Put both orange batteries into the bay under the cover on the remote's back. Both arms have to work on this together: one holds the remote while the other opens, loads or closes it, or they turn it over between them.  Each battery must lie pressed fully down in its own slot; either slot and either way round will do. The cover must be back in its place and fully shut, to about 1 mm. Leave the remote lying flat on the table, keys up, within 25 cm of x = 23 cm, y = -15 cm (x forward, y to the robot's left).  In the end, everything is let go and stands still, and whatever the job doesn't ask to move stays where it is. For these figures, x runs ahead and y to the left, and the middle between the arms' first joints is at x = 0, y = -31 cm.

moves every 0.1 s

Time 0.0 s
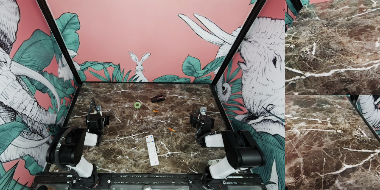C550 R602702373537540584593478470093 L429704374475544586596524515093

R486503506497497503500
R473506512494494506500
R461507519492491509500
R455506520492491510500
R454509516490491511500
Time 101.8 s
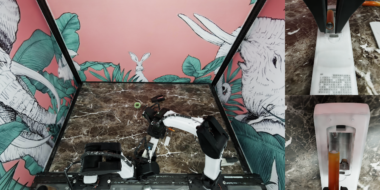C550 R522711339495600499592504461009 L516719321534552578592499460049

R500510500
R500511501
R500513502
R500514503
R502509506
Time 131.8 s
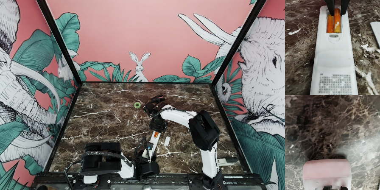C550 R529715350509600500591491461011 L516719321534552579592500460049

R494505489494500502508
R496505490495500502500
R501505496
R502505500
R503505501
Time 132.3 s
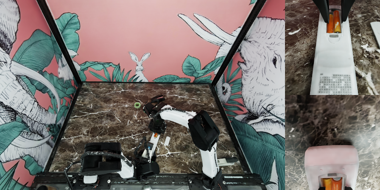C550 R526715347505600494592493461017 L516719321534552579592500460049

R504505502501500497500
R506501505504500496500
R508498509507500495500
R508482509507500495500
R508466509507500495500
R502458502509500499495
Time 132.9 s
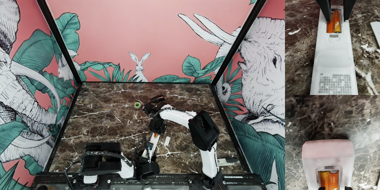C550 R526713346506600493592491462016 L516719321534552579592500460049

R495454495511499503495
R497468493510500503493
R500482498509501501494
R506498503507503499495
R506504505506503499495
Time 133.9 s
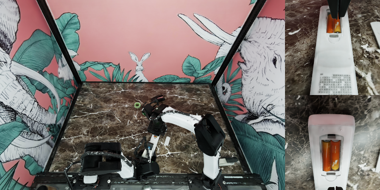C550 R524708341503600496593496464000 L516719321534552579592500460049

R502494510507502500500
R502494510507503500500
R502494509507503500500
R502494509507502500500
R503494509507502500500
R503494509507502500500
R503494509507502500500
R503494509507502499500
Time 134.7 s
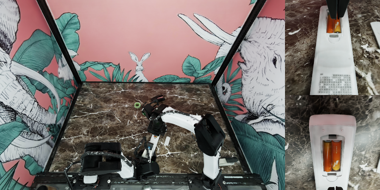C550 R524709341503600497593496464000 L516719321534552579592500460049

R503494509507502499500
R503493509506502499500
R503493509506502499500
R503493508506502499500
R503493508506502499500
R503493508506501499500
R503493509506501499500
R503493509506501499500
R503493509506501499500
R503493508506501499500
R503493508506501499500
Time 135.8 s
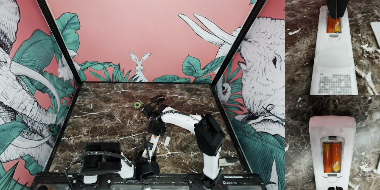C550 R524709341503600497593496463000 L516719321534552579592500460049

R503493508506501500500
R502493507505501500500
R502494507505501500500
R502494506505501500500
R503494506505501500500
R503494506505501500500
R503494506505501500500
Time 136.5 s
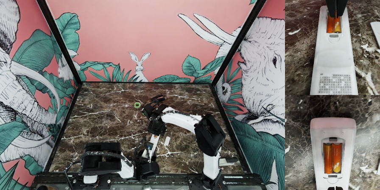C550 R524709342503600499593497463000 L516719321534552579592500460049

R503494506505501500500
R503494506504501500500
R503494506504501500500
R503494506504501500500
R503494506504501500500
R503494506504501500500
R503494506504501500500
R502495505504501500500
R502497504503501499500
R502499503
R502500502
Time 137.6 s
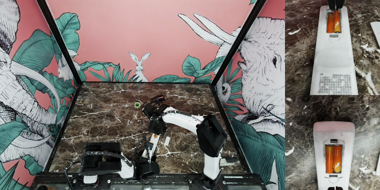C550 R525707343503600502593498463000 L516719321534552579592500460049

hold
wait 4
R497507500
R494514499501500500500
R493519499
R494523498
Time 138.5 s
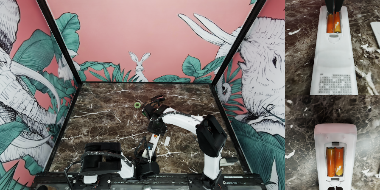C550 R524708343503600504593499462000 L516719321534552579592500460049

R495524500
R497525501
R498522500
R500521498498499498500
R501519497497499497500
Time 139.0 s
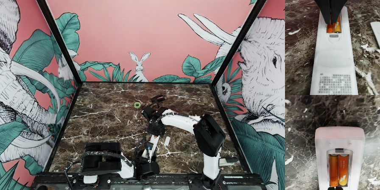C550 R523712343502600505593500462000 L516719321534552579592500460049

R502519497497499497500
R503520496496499496500
R504520495496499496500
R504519495496499496500
R503517496497499496500
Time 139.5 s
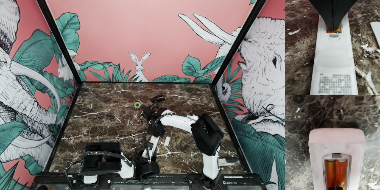C550 R524715343504600503593497462000 L516719321534552579592500460049

R502515496497499497500
R502514497498499497500
R502513497498499498500
R502513496498499498500
R502512496497499498500
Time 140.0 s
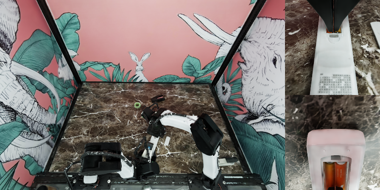C550 R524715343504600503593497462000 L516719321534552579592500460049

R502512496497499498500
R501512496497499498500
R501512496497499498500
R501512496497499498500
R502512496497499498500
R502512496497499498500
R501512496497499498500
R501511496497499498500
R501511497497499498500
R501511497497499498500
R499503499500499500500
R497494502502500502500
R498489502501500501500
R499485501
R503482506
R505479511501499501500
R509480519
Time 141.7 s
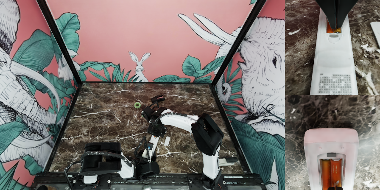C550 R525714344505600502592496462000 L516719321534552579592500460049

R512483524
R510487519
R504496511501497501500
R499503505501496501500
R497507503500496501500
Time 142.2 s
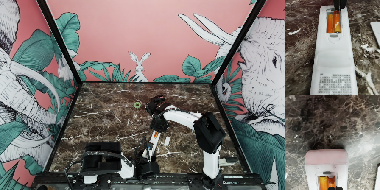C550 R529712349504600503592497461000 L516719321534552579592500460049

R497511502500497501500
R498513501
R500515498
R500515497498498498500
R501516495497498498500
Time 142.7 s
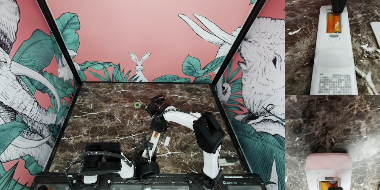C550 R529714349504600503592498461000 L516719321534552579592500460049

R501516495496498497500
R500514495497498498500
R500511496497498498500
R499508496498498499500
R499508497498498499500
R499508497498498499500
R499508496498498499500
R499508497498498499500
R499508497498498499500
R499508497498498499500
R499508497498498499500
R499508497498498499500
R499508497498498499500
R499507497498498499500
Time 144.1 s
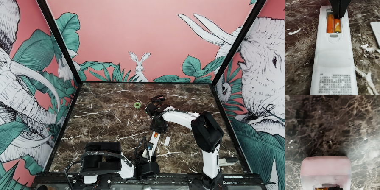C550 R529716349505600502592496461000 L516719321534552579592500460049

R498500500500499500500
R497492503502500502500
R498488502
R499484501501500501500
R500472500500500500500
R500460500
R508459490500500502516
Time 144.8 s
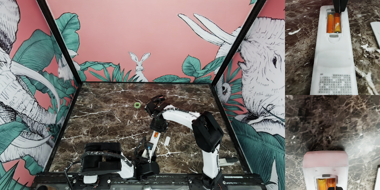C550 R529712349506600501592495462002 L516719321534552579592500460049

R518463478499500502516
R525472468498500503536
R525481468498500504525
R521489473498500504513
R516492480499500504500
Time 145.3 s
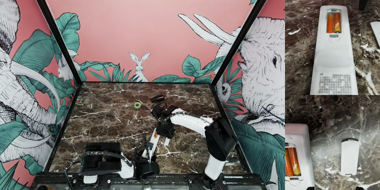C550 R538708337507600497593492463039 L516719321534552579592500460049

R510492487500500505500
R505494494502500505500
R502495498502501505500
R501497500503501505500
R501497500503501505500
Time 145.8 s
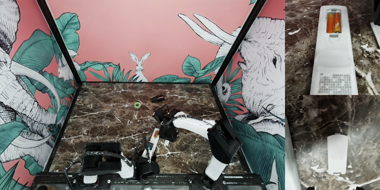C550 R540710334507600495593492464039 L516719321534552579592500460049

R501497500503501505500
R500496501503501505500
R500495502503501505500
R499492503502501505500
R499490503502501505500
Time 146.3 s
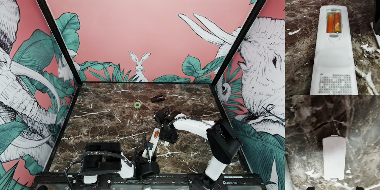C550 R541713333506600495593493464039 L516719321534552579592500460049

R499489503503501504500
R499489503503502504500
R499489503502502504500
R500489503502502504500
R500489502502502504500
R500489502502502504500
R500489502502501504500
R500489502502502503500
R500489502502502503500
R500489502502502503500
R500488502502502503500
R500488502502502503500
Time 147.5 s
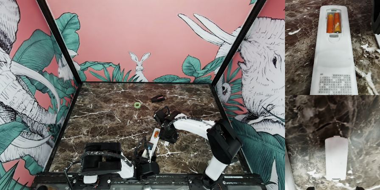C550 R541713333505600496593494464039 L516719321534552579592500460049

R500490502502501503500
R500491502502501503500
R500492502502502503500
R501492502501502503500
R501492501501502502500
R501492501
R501492501
R500492501
R502500501501501502500
R503507501501500503500
R504511500
R503511502
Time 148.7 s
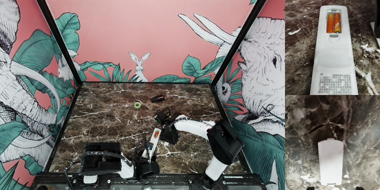C550 R542715332505600496593494464039 L516719321534552579592500460049

R499506504502499503500
R498505504502499503500
R499506503
R500508502
R500509502
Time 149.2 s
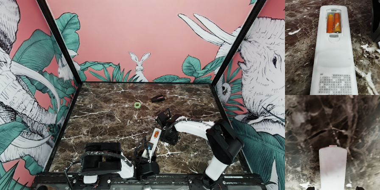C550 R542718333503600498594497465039 L516719321534552579592500460049

R500510502
R500508502
R500505501
R500502502
hold
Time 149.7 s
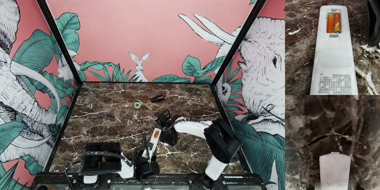C550 R542720333503600498594497465039 L516719321534552579592500460049

hold
hold
hold
hold
hold
hold
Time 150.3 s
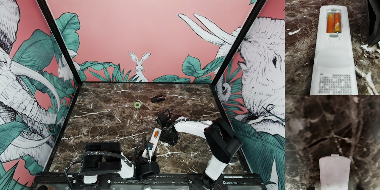C550 R542720333502600498594497465039 L516719321534552579592500460049

hold
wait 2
R500500500500500500495
R500500500500500500495
R500500500500500500492
R500500500500500500492
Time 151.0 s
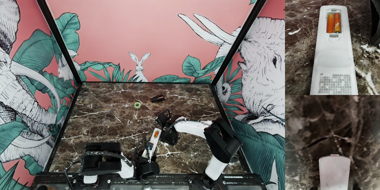C550 R542720333502600497594498465031 L516719321534552579592500460049

R500500500500500500492
R500500500500500500492
R500500500500500500492
R500500500500500500492
R500500500500500500492
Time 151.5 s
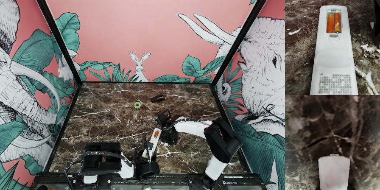C550 R542720333502600497594498465023 L516719321534552579592500460049

R500500500500500500495
R501500500500500499506
hold
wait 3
R500484500
R500468500
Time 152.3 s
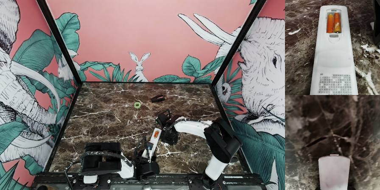C550 R542720333503600496594496465023 L516719321534552579592500460049

R496456503500500500500
R492447506
R480458511500501503500
R472473513498501503500
R473486510497501503500
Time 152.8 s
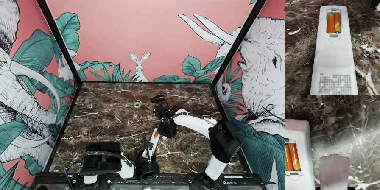C550 R536707339501600497594498465023 L516719321534552579592500460049

R473498507496502502500
R474499505496502502500
R473497508497502503500
R475497508498502503500
R481495504499502503500
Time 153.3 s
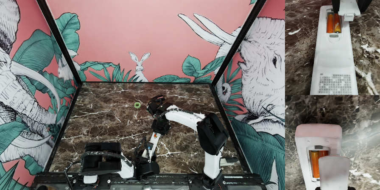C550 R528709342500600492594498465023 L516719321534552579592500460049

R486498501
R490500499
R490502500
R490503501
R490504501
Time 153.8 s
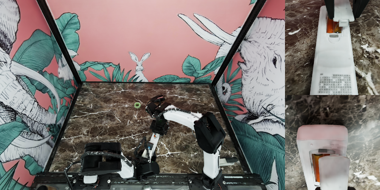C550 R527711342500600491593497464023 L516719321534552579592500460049

R489505501
R490503500
R491501499
R493499498
R494498498
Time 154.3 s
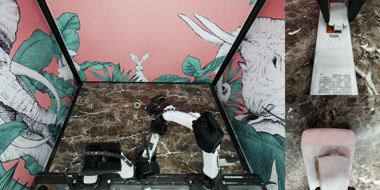C550 R526713343499600491593497464023 L516719321534552579592500460049

R494498497
R494498497
R494498497
R494498497
R494498497
R494498497
R495498498
R497498500
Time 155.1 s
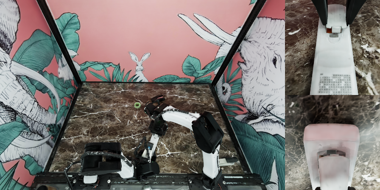C550 R525713342499600491593498464023 L516719321534552579592500460049

R499498501
R499498501
R499498501
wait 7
R499499501
R499500501499500501500
R499501501
R499502501
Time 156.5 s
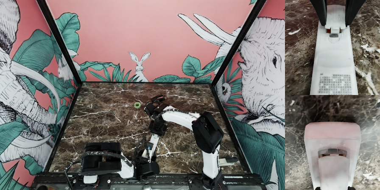C550 R525713342498600490593498463023 L516719321534552579592500460049

R499502501
R500502501
R500502501
R500502501
R500502501
R500502501
R500502501
R500502501
R500502501
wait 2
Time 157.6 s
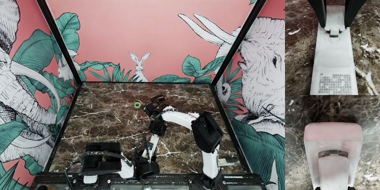C550 R524713342498599490593498463023 L516719321534552579592500460049

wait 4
R501501500
R501503500
R500505500
R501507499
R501506498
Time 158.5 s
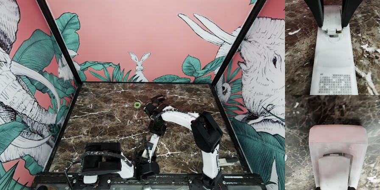C550 R524714343497600491593499463023 L516719321534552579592500460049

R502505498
R503504497
R503504497
R503504497
R503504497
R503504497
R503504496
R503504497
R503504497
R503504497
R503504496
R503504497
R503495497498499499500
R504487497
R503490497
R502493499
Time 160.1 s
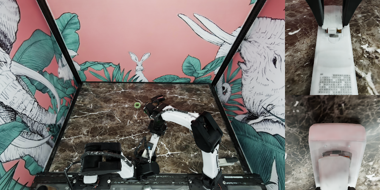C550 R524713343498599490593498463023 L516719321534552579592500460049

R501498500
R501501501
hold
hold
R502500500
R502500500
R502500499
R502500499
hold
R502500499
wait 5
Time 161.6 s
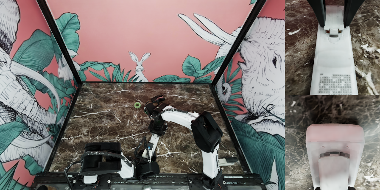C550 R524713342498599489593498464023 L516719321534552579592500460049

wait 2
R500500500
R500502500
R500504500
R499504501
R499503501
R499502502
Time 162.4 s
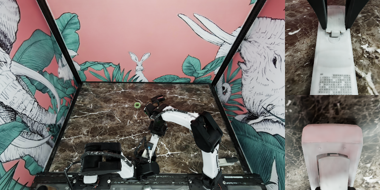C550 R525714342498599489593498464023 L516719321534552579592500460049

R499502502
R499502502
R499502502
R499502501
R499502501
R499502501
R499502501
R499502501
R499502501
R499502501
R499502501
R499501501500500500514
hold
R501499499499500499512
R502497498
